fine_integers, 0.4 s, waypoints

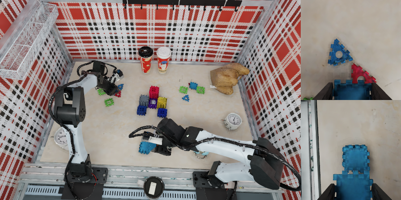R 125 -17 95, 8 57 -81, 99 -11 3, 49. L 483 227 50, 38 -35 -85, -74 -67 -5, 49. Camera -169 -8 942, 54 2 -84, 4 -100 0
12470,-1666,9465,-19817,-17913,-6575,4878,48329,22688,4982,26132,-11865,7643,4859

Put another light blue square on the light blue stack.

12052,-2179,8312,-20022,-17805,-6142,3726,43225,22598,11274,28266,-7737,7703,3666
